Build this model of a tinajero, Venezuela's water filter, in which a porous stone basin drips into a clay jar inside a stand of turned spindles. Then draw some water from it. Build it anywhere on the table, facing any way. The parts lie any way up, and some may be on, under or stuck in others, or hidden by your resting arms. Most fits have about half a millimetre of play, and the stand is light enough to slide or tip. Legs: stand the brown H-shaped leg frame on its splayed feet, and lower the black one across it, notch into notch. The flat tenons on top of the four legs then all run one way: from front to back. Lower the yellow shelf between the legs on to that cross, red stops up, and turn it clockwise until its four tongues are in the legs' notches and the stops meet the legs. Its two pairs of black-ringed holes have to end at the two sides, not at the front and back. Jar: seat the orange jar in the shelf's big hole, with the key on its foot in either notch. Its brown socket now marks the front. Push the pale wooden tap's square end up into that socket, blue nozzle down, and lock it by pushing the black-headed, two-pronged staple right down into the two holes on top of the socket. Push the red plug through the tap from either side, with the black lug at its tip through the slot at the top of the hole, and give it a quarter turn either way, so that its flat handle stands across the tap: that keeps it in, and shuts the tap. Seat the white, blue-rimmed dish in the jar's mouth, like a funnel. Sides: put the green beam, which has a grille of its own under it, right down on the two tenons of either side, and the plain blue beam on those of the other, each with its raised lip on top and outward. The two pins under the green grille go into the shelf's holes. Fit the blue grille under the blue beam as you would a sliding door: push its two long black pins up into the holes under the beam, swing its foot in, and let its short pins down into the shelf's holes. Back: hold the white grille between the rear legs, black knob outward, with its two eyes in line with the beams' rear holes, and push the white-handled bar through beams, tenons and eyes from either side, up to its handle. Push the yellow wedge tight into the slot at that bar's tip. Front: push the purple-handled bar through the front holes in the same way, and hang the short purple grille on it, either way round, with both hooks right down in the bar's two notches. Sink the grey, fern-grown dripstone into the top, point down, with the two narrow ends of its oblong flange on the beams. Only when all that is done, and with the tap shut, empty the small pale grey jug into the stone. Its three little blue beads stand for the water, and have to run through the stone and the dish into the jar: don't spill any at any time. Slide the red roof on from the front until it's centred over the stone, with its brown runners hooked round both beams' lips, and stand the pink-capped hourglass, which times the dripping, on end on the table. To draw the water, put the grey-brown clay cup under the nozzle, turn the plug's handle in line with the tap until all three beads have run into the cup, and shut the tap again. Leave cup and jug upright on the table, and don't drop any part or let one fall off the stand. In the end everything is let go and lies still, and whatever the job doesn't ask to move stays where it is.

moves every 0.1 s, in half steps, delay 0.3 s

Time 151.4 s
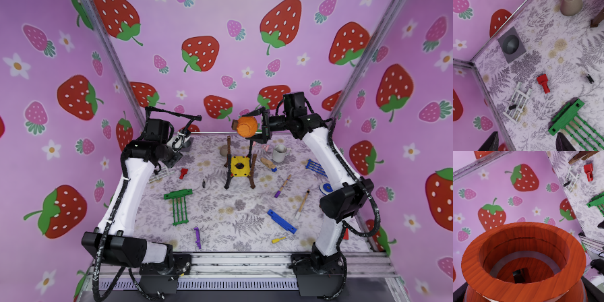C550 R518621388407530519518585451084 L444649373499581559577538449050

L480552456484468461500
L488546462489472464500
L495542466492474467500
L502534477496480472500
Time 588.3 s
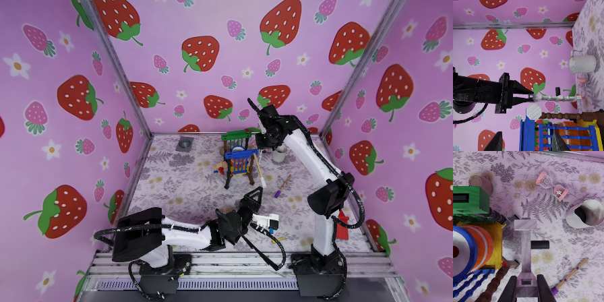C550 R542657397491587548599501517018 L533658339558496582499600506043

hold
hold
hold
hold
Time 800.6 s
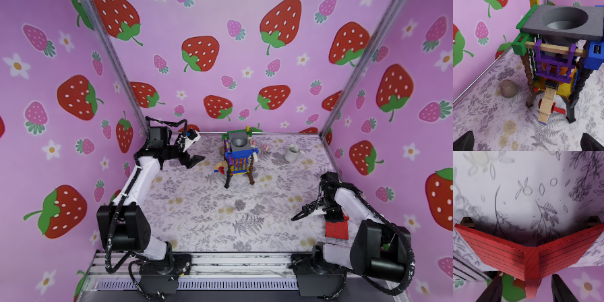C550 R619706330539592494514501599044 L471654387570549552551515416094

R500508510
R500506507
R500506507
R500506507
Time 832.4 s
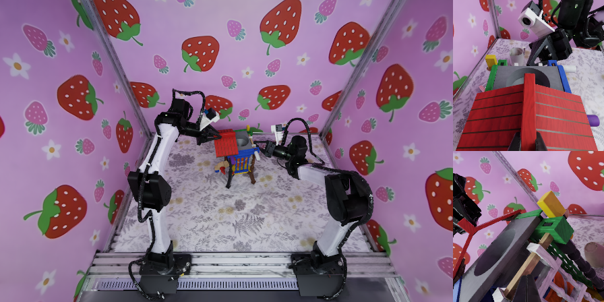C550 R532657400411500545534565568000 L495640394589544515517499401012

R497500498 L504498501
R497500498
R497500498
R497500498
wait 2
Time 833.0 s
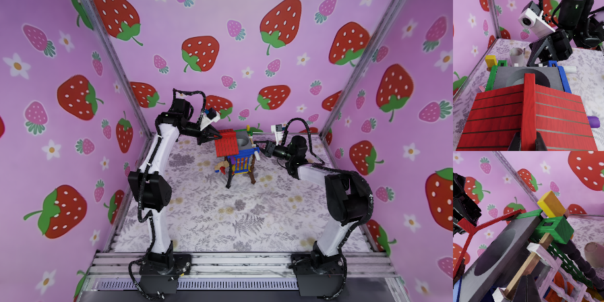C550 R532657400411500545534565568000 L495640394589544515517499401012

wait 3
L502500501
L506498502
L510498503
L513498502
L515498503
L512498504
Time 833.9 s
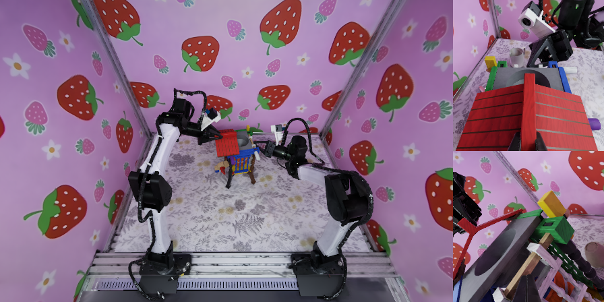C550 R532657399410500544534565568000 L496640394588545515517499401012

L510498503498498499490
L509498504
L509500504
L509500504
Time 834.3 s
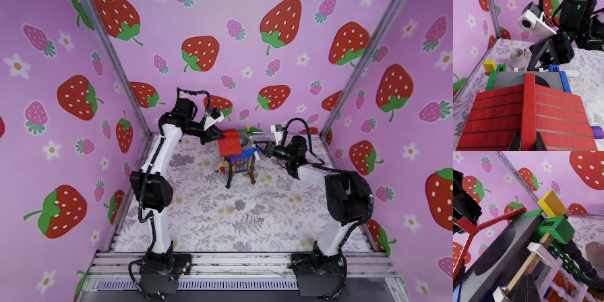C550 R532657399410500544534565568000 L499640394588545515517500402012

L509500504
L509500504500498497490
L509500504
L506500505
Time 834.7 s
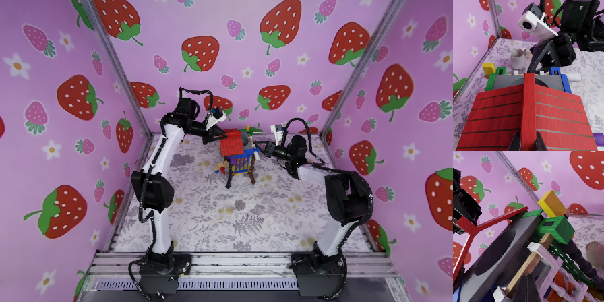C550 R532657399410500544534565568000 L501640395587546516518500402012

hold
L493500502
L492500501
L492500501
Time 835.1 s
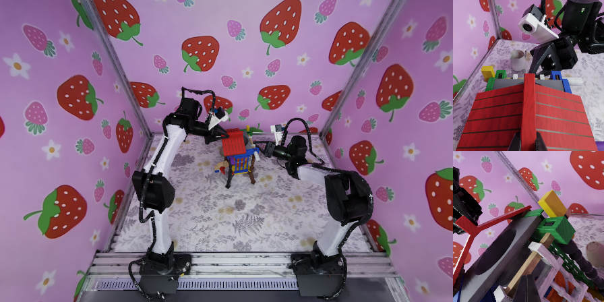C550 R532657399410500544533565568000 L503640395588545516519500402012

L493500500
L493498500
L495498496
L495498496
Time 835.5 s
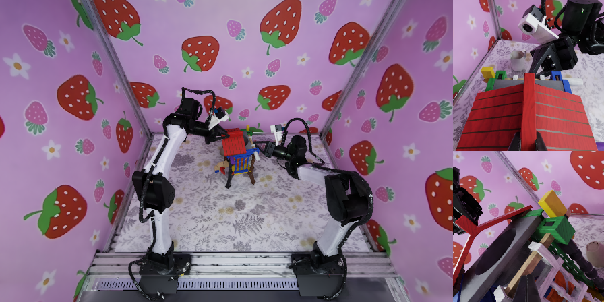C550 R532657399410500544533565568000 L503640395588545516518499402012

L495498496
L495498496
L495498496
L501498498
L506498499
L510498500
L514498501
L518498503
L518498506
L521498505
L525498506
L530498507
L528498509
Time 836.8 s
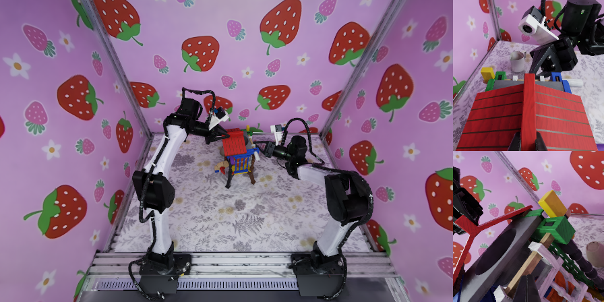C550 R532657399410500544533565568000 L504640395588544516518499402012

L528498509
L528498509
L530498510
L533498509
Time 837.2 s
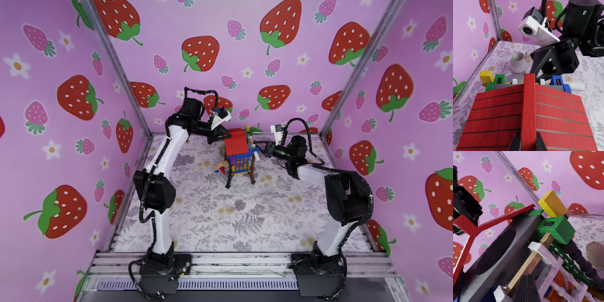C550 R532657399410500544533565568000 L506640395588545517519500402012

L531500508
L528500509
L527500507
L527500507
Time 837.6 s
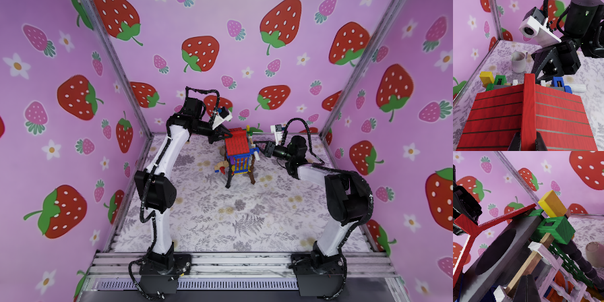C550 R532657399410500544534565568000 L507640396587546518520499402012

L527500507
L527500507
L525500506
L519500504
L512500501
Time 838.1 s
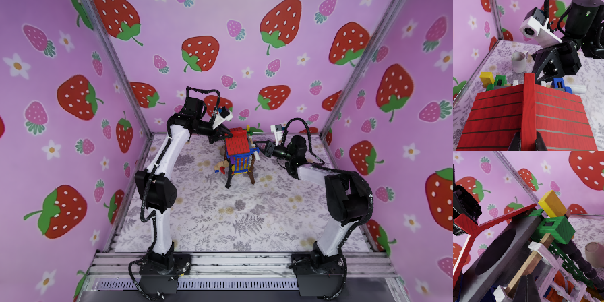C550 R532657400411500545534565568000 L508640396587546517520499402012

hold
L490498500
L486500499
L488500499
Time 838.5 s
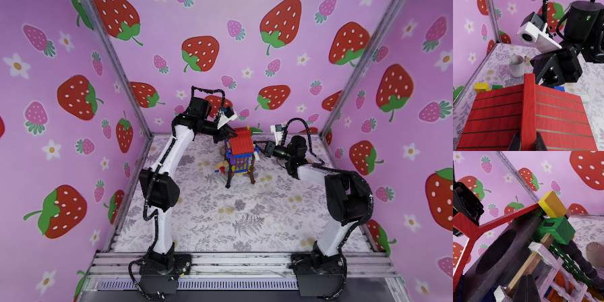C550 R532657399410500544534565568000 L512640397588544516518500402012

L491500498
L492500497
L492500497
L492500497
L494500495
L495500496
L497500498
L497500498
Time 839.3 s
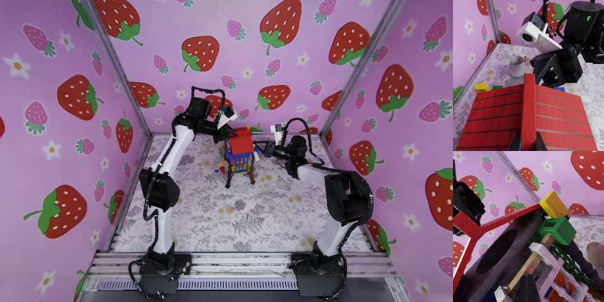C550 R532657399410500543533565569000 L512640397588544516518499402012

L498500499
L500500500
L500500500500500500525
L500500500500500500525
L502500501500498500520
hold
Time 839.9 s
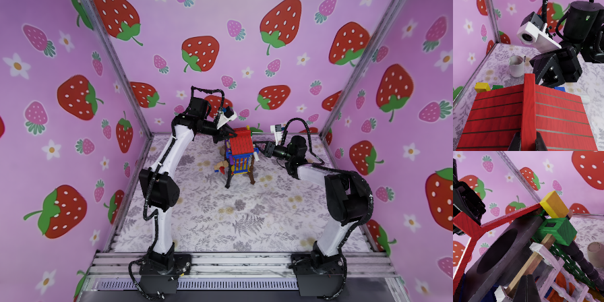C550 R532657399410500543533565569000 L511640397588544516518499402015

hold
hold
hold
hold
hold
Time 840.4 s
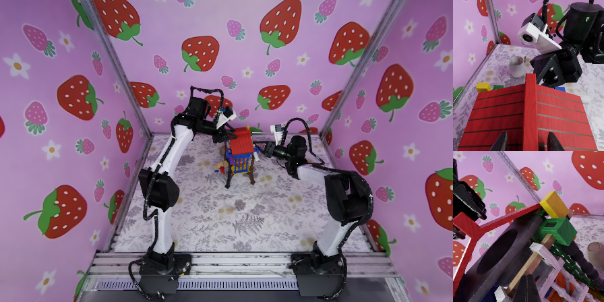C550 R532657399410500543533565569000 L511640397589544516518499402035

L498504503
L499504502
L499502502
hold
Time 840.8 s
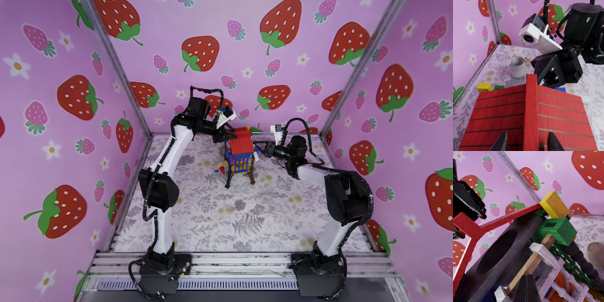C550 R532657399410500543533565569000 L511640397588544517519499402035

hold
hold
R512500501 L488492499
R523500499 L477484498
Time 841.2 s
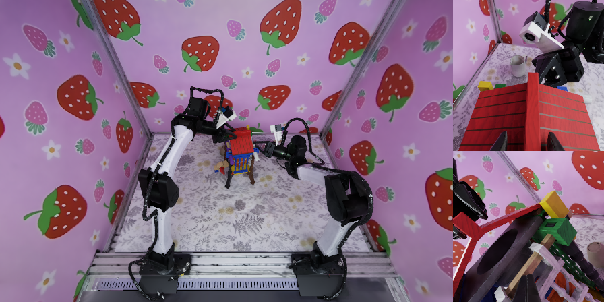C550 R532657399410500543533565569000 L511640397588544517519499402035

R531500498 L470480493
R534500495 L466476492
R545502493 L461478489
R553502489 L460474483
R565504483498500499540 L453470483500506497540
R571506481498500499540 L447474481497506498540
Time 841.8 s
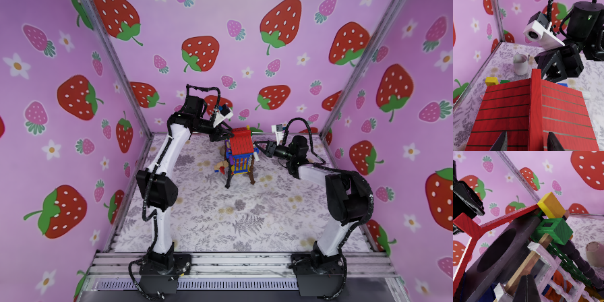C550 R534657399410500543533565569000 L506638397587545519521500402035

R578510485497502490540 L436502493493500502540
R582516490497502480527 L432536505487496508520
R564520490495500479520 L447554508483496510511
R555520493495500476507 L459570522482494511500
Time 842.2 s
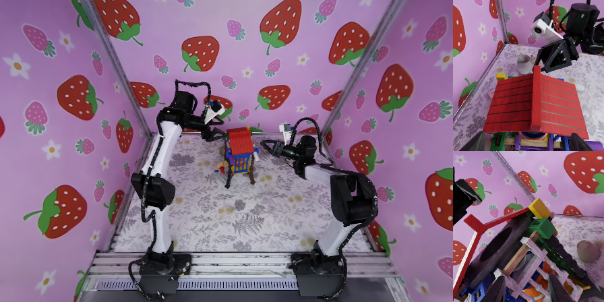C550 R544656399411500545535564569046 L497630396587544522523504403083

R548522496496500472500 L467584535482492511500
R550522497495500469500 L466600550481488513500
R551522498495500466500 L465614561481486513500
R546526494495500466500 L470616567483486513500
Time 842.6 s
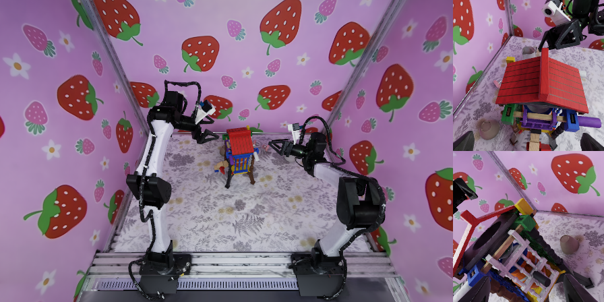C550 R553657400412509547543559569066 L489634397584549524527501404093

R540530492493498465500 L475616571486488512500
R536538494493498465500 L479614569488488509500
R536544499492498464500 L482614569491488506500
R535554503489498464500 L483614567491488506500
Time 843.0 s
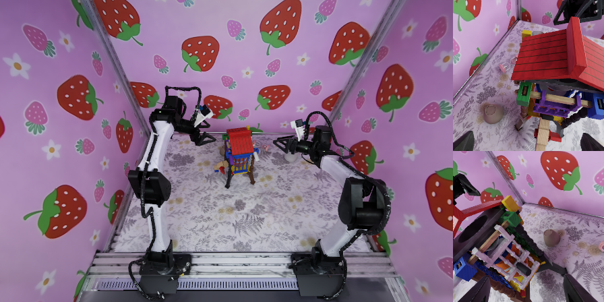C550 R559656402415522548552548571066 L484647404579555526533497406093

R530570507486496465500 L487612568495490504500
R527574507486494465500 L490614567496490505500
R524572508486494465500 L490616564496492502500
R521570508488492466500 L497618562499494502500
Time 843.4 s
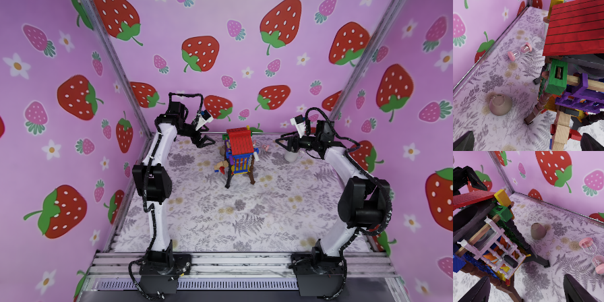C550 R562656405419535548558535573066 L482659412576558529538496408093

R520568510489492467500 L502618558
R519570511489492467500 L505620554499496502500
R517574515489490467500 L509620552500496500500
R513576517489488467500 L514622548500498500500
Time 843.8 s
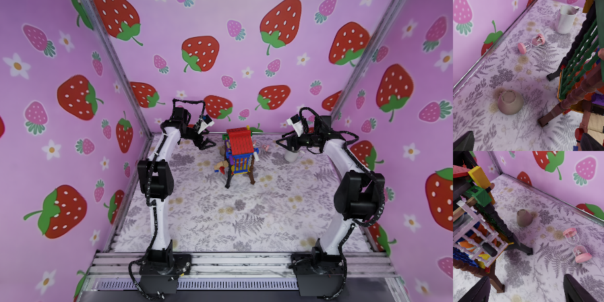C550 R565661409425547546561524575066 L482673420575559532541497409093

R510576517489488467500 L514618545503498500500
R511588523490488463500 L524616542
R510598530491488458500 L534614535
R510586520491490468500 L531592525500502500500
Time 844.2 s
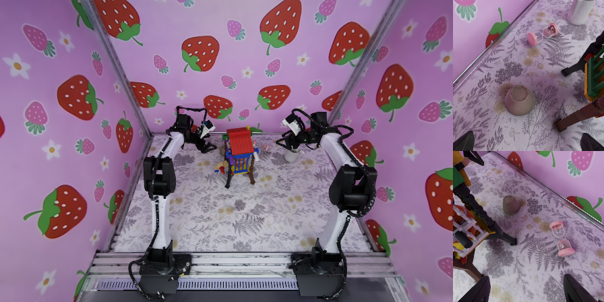C550 R566667414432558544561511579066 L482686427574558535543499410093

R511592523490490470500 L530578517
R513594527491490468500 L527566515
R511590533493492470500 L522562514
R507600530493492470500 L516558509
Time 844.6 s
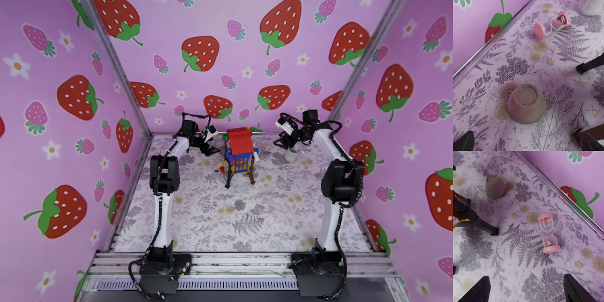C550 R566676421441569542557499582066 L486696431574557536543501410093

R505606526491492471500 L511550506
R507602528493494472500 L506538505
R510580517493496480500 L506534505
R512572511493498482500 L506534505
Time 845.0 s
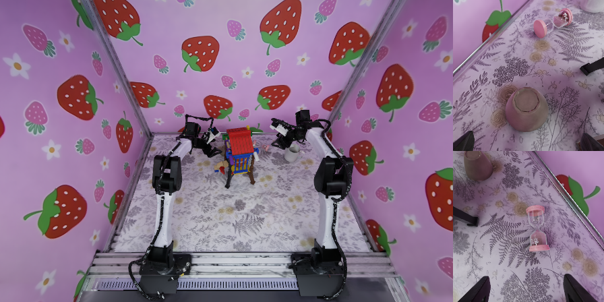C550 R566686429450575542552488584066 L488700432574557536543501410093

R511562513495498486500 L505534504
R509562514496500489500 L506532502
R506564512493500490500 L504522501
R506562505492500491500 L504508501
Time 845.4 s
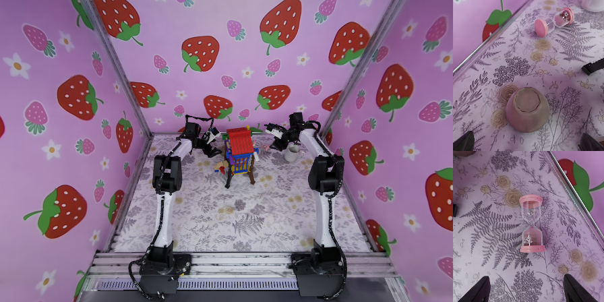C550 R566694433457580542549482585066 L488701432574557536543501410094

R506556502492500494500 L502496501
R508552499491500496500 L499494502
R510552497492500497500
R510556497491500496500
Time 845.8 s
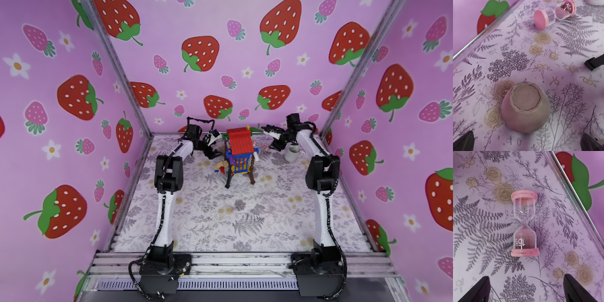C550 R566698436460581543548478585066 L489704432574558534543499410094

R508558496490500497500
R507558490487500498500
R507554488487500498500
R507544488488500499500
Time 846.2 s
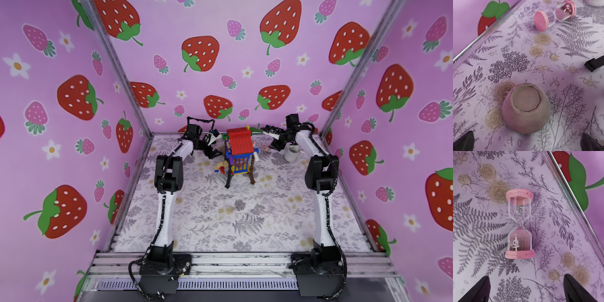C550 R567699437462581545547475585066 L489704432574558535543500410094

R505538486490500500500
R505540486489500502500
R503540485487500501500
R505540484487500501500
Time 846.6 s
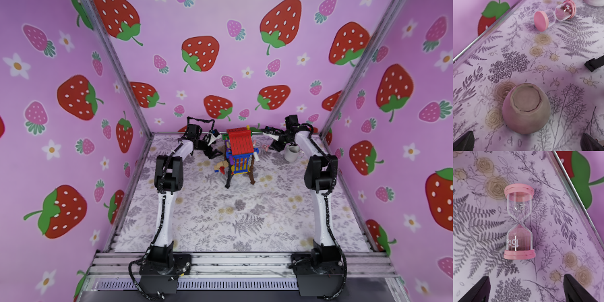C550 R567701438462581545547475585066 L489704432574558535543500410094

R505536484489500502500
R503526485490500500500
R502512491494500501500
hold
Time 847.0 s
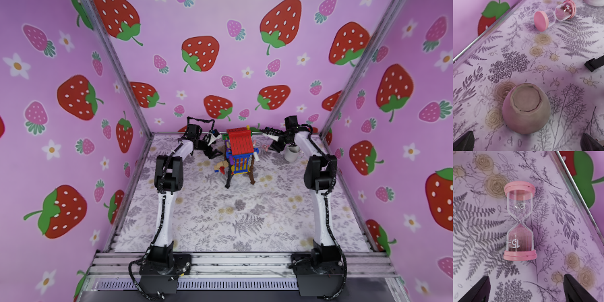C550 R567705437463582543547477585066 L489704432574558535543500410094

R500494500
R499494502
R499494502
R499492502
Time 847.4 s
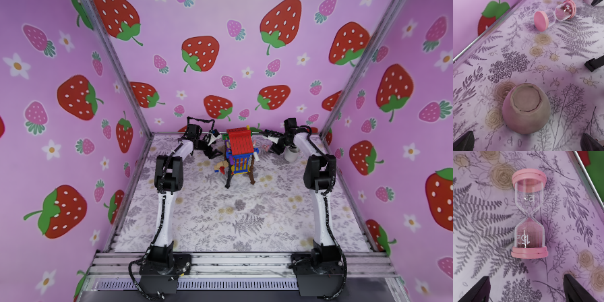C550 R567707435462584540547480586066 L489704432574558535543500410094

R499492502
R498494503
R498494503
R500494503
R500494503
R495502506 L508506503
R490508510 L514512508
R489514514 L519516511
R493522517 L525528513501500498500
R489526514 L529542511
R488528513 L528546513
R485524514 L528542516
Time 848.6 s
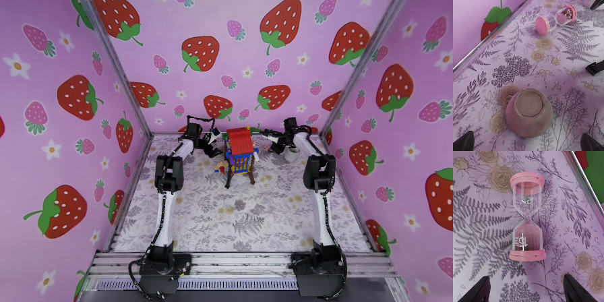C550 R567707437462583541547479586066 L490702434574557536542501409094

R485524514 L527534517
R488518509 L519524514
R491518506 L518526513
R491518508 L515526513
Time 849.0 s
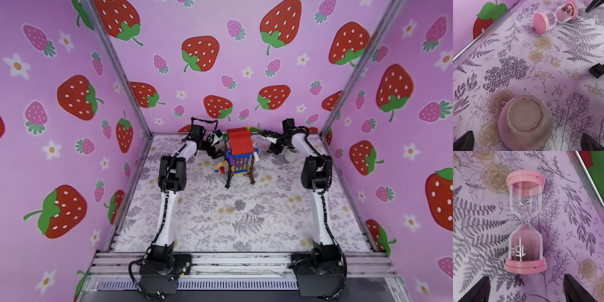C550 R565711439462583541546479586066 L494707435575557534542500409094

R492518511 L517530515
R492520511 L518532513
R491520508 L520534510
R491520508 L520532510
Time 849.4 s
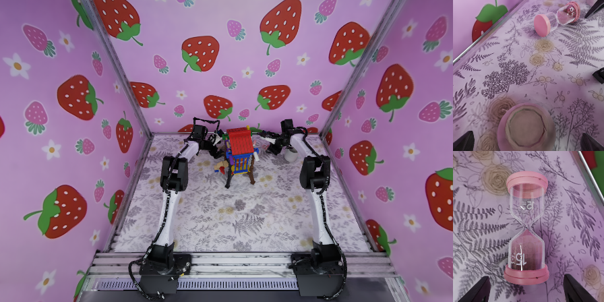C550 R564712440462583540546479587066 L496708436575556535542501409094

R492516507 L516528509
R495512506 L510524507
R496508505 L505522506
R498508506 L502522507
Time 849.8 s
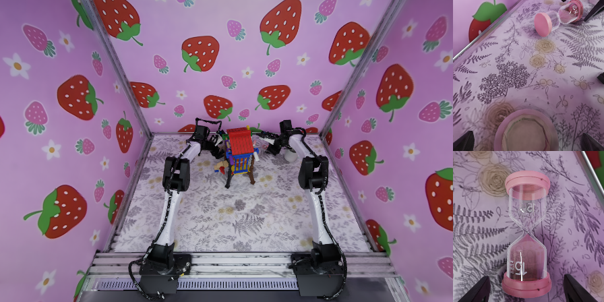C550 R563714440461583540545479587066 L499710437575557535542500409094

R498508506 L502520507
R498508506 L504522505
R499506504 L503520502
R502502504 L503514502
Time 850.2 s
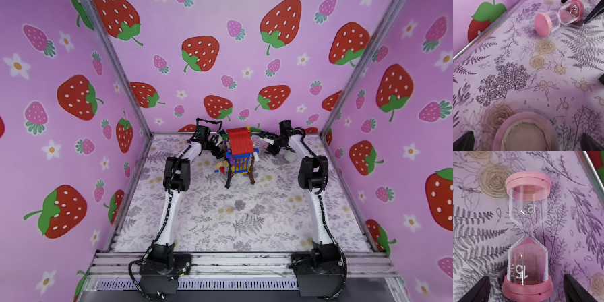C550 R563715440461583540546480586066 L499710438575557535542500409094

R503498502 L503506500
hold
hold
hold
